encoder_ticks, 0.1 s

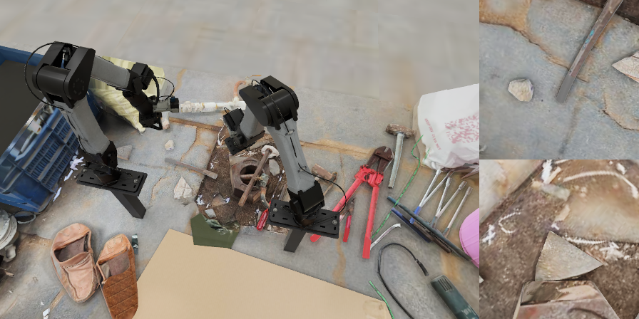R joints 45 131 51 18 6 1, 301 -33 186, 40 26 -88, 66 -75 8, 39. L joints -4 96 40 -25 13 64, 268 253 290, 13 -23 -96, -93 -36 -4, 54. Camera -349 -194 1192, 50 11 -86, 22 -98 0
2560,3542,2631,2253,2112,2064,39,2000,3140,2503,1763,2195,2775,54

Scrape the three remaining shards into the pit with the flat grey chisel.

2498,3462,2559,2225,2117,2119,40,1971,3229,2490,1831,2199,2845,52
